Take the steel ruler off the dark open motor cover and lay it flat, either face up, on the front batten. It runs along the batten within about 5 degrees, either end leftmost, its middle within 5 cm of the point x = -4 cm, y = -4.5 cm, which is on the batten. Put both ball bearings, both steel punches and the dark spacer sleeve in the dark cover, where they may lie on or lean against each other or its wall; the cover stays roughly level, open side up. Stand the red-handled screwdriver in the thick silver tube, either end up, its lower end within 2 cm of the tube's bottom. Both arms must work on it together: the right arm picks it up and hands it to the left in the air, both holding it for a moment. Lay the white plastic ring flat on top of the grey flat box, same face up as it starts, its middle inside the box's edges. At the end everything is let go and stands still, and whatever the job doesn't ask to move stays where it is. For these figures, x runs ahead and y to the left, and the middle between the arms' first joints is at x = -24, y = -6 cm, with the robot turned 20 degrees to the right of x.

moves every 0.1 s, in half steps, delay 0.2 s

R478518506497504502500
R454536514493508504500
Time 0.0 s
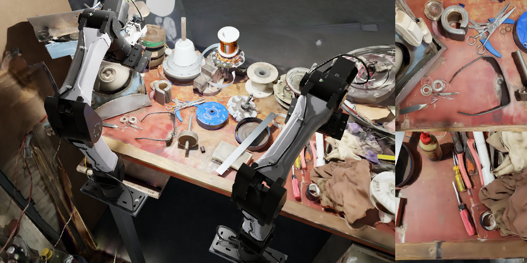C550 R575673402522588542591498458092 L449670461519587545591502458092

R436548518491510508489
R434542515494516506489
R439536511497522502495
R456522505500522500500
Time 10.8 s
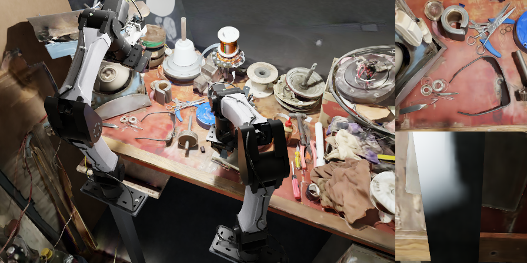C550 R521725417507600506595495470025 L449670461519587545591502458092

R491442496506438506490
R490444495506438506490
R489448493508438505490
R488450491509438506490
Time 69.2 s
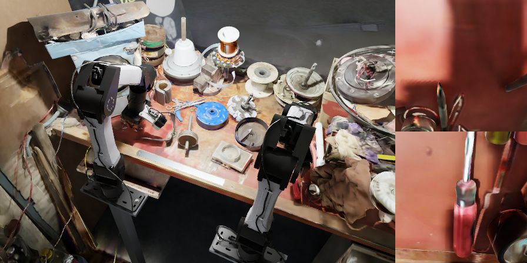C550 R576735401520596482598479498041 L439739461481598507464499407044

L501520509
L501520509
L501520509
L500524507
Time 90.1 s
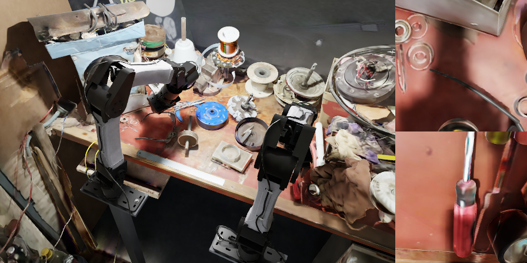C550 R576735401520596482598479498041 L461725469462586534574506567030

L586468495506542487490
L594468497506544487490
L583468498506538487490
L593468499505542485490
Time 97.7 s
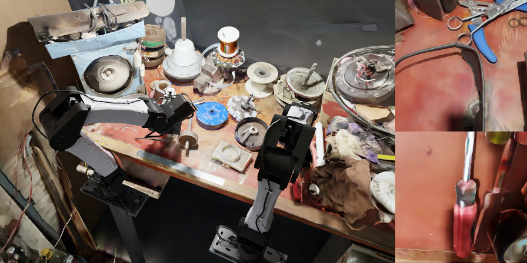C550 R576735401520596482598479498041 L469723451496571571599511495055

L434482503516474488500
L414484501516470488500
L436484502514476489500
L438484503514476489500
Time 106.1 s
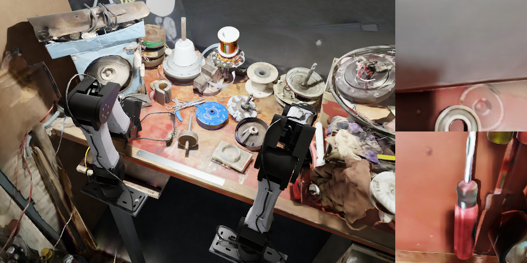C550 R576736401520596482598479498041 L427746471471562573594503535027

R505528497498500501500
R507528496
R507530496
R506532494
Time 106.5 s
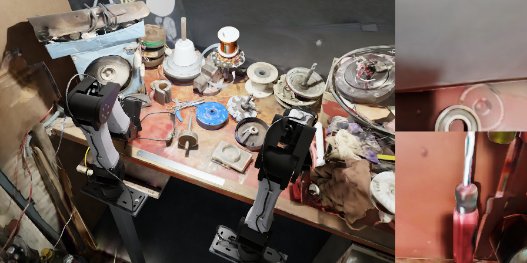C550 R577738401520596482598479497041 L427746471471562573594503535027

R504532495
R504530495500500500500
R505528497
R507528496
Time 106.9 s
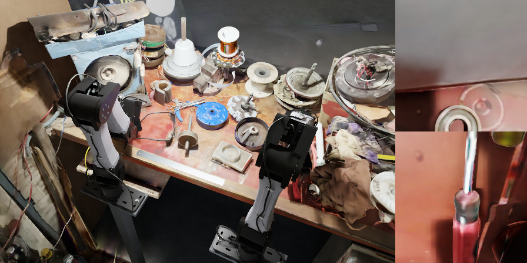C550 R577741400520596482598479497041 L427746471471562573594503535027

R507530496
R504528495
R504528495
R505528497
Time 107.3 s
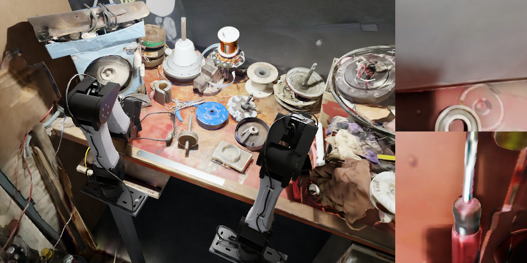C550 R578744399520596482598479496041 L427746471471562573594503535027

R504526495
R502528496
R502528496
R502530496
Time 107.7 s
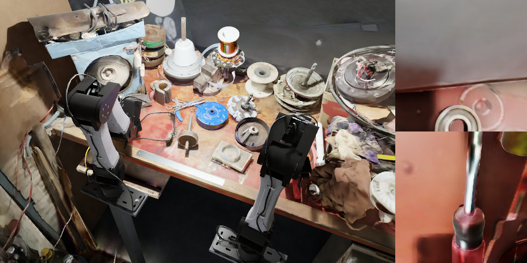C550 R578746399520596482598479496041 L427746471471562573594503535027

R502532496
R502532496
R500500500
R500500500500500500500
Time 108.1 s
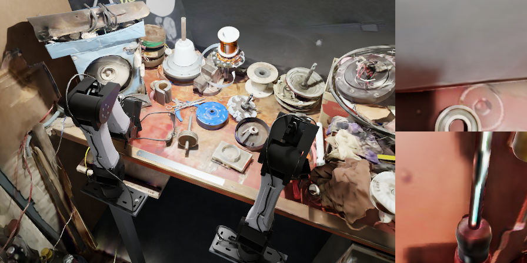C550 R578748399520596482598479497041 L427746471471562573594503535027

R501500502
hold
R501500502500500500460
R501500502500500500460
R499500503501500502479
R499500503501500502479
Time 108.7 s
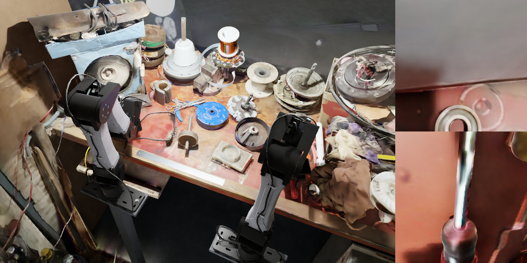C550 R578748399520596482598479497022 L427746471471562573594503535027

R499500503500500500479
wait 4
L507478484
L513456468
L516434457500504500490
L514436449494506501490
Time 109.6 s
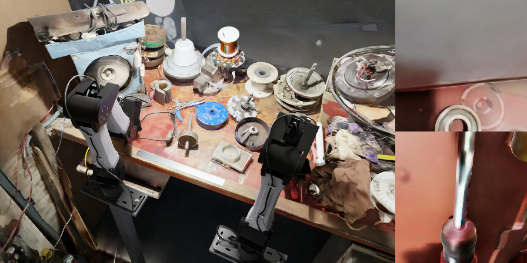C550 R578748399520596482598479497022 L427744470471562573594503535027

L504460446484506505490
L513466448478514506490
L522460451476520507490
L533450454476528507490
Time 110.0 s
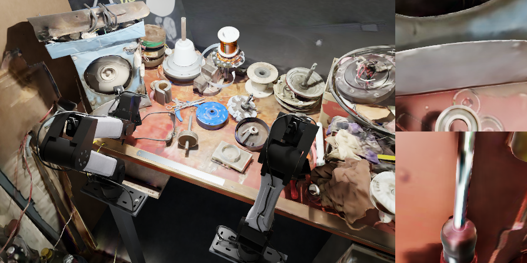C550 R578748399520596482598479497022 L431729465476558577595499530027

L529470466479524508490
L547496469479526508490
L568514470476530507490
L588508475480534505490
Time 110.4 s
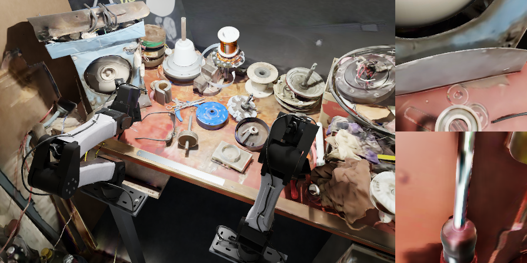C550 R578748399520596482598479496022 L434719461482560578598501522027

L563496488488522503490
L560496491491516501490
L567504487491516501490
L584502488491520501490
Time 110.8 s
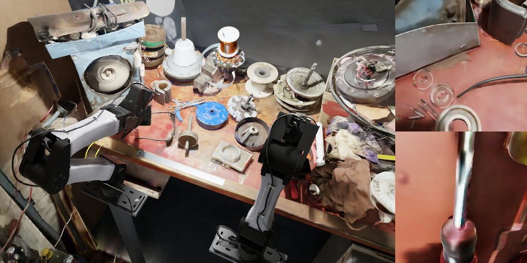C550 R578748399520596482598479496022 L446719458494566575600505503027

L564498494496512500490
L561496496496510500490
L565494495497512499490
L583494494496516500490
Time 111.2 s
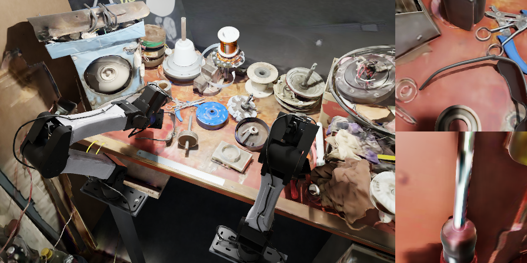C550 R578748399520596482598479496022 L459721455503570571599506489027

L563496496496512500490
L566498497496512500490
L571498494496514500490
L590500490494520501490
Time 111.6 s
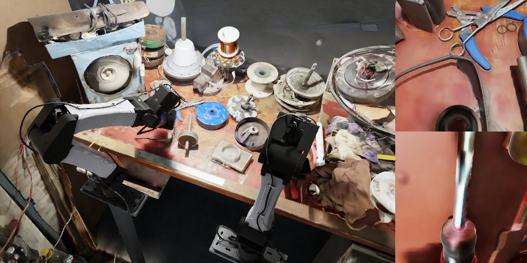C550 R578748399520596482598479496022 L470720454510572569598506479027

L571500494496516500490
L571500494495516499490
L579502492495518499490
L599500489493524497490
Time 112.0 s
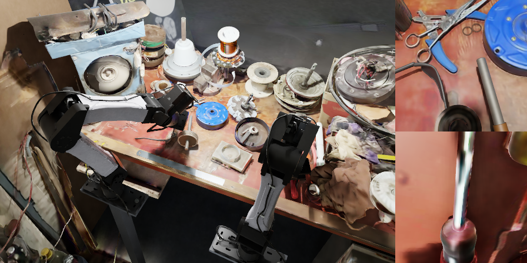C550 R578748399520596482598479496022 L480720453515574566595508470027

L583502489493520497490
L583500489493522497490
L590500490495524499490
L605502488495530499490
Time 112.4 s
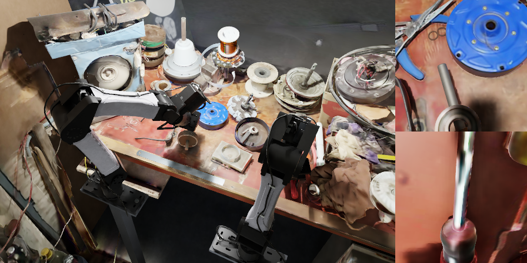C550 R578748399520596482598479496022 L491719451521576562592507461027

L587504489495526499490
L584504488495526499490
L592502486495528499490
L607504484493532500490
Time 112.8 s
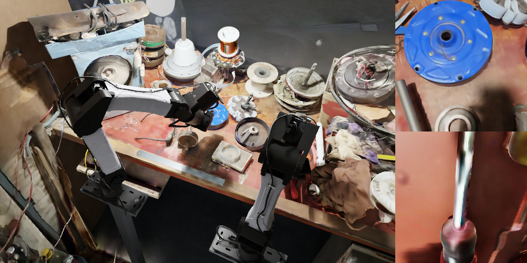C550 R578748399520596482598479496022 L503719450527578557587505451027

L588508484493526500490
L584510484494526501490
L587512482492528502490
L601512478492532502490
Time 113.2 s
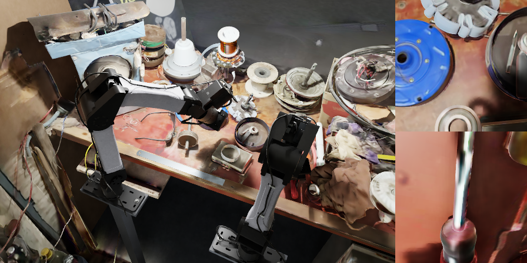C550 R578748399520596482598479496022 L516718449534578552581503441027

L581516479491528505490
L574530476490530506490
L574544479491530508490
L572548480491530508490
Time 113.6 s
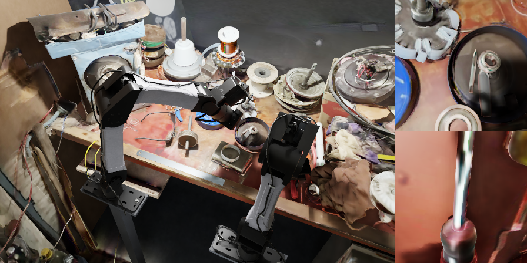C550 R578748399520596482598479496022 L529717448541579546574501432027

L564568482493524507490
L554580488493516504490
L547590497496510500490
L546592502498508497490
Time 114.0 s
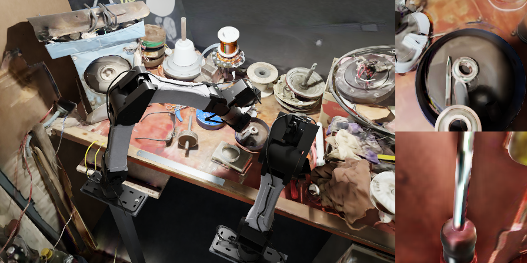C550 R578748399520596482598479496022 L537723447542582539567501426027

R500472500 L539572499500508496490
R500444500 L528558497501508495490
R494418501510494505490 L518548491500506496490
R488402500518490510490 L513544490499506498490
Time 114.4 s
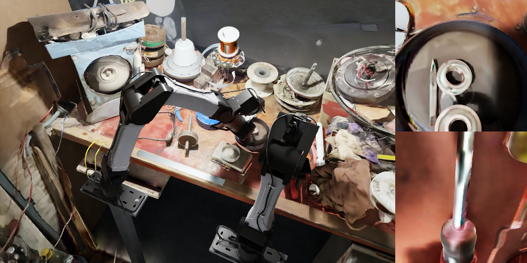C550 R578747399520596481598479497022 L541733449542582538566501425027

R484412496520488509490 L510544489498506501490
R480412498525484515490 L507542489497506502515
R471416499529478520490 L504542488496506505515
R466408502536472525490 L500516484496506505513
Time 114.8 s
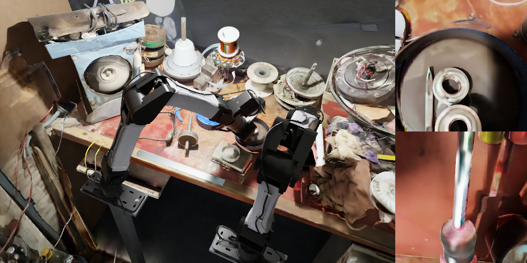C550 R577734400517598490598483498022 L543734449545581539566500424027

R462400511543470525490 L495492480496506505500
R454406521546468526490 L490458476496506505500
R448418530544466527490 L486422473498506504500
R441436541544466527490 L485394479501506497500
